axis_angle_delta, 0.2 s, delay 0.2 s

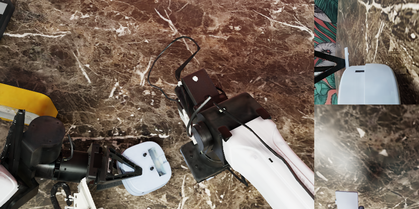R 258 -81 49, -4 -4 -100, 65 -76 0, 1. L 199 56 44, 16 -93 -33, -23 29 -93, 38. Camera 124 -13 754, 30 8 -95, 25 -97 0

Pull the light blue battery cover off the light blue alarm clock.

right position: 0.7 -1.7 -0.7; rotation: -0.63 -0.78 -0.01 12.2; gripper: 0.0
left position: -0.2 0.2 -0.7; rotation: 0.57 0.79 0.24 2.0; gripper: 2.2
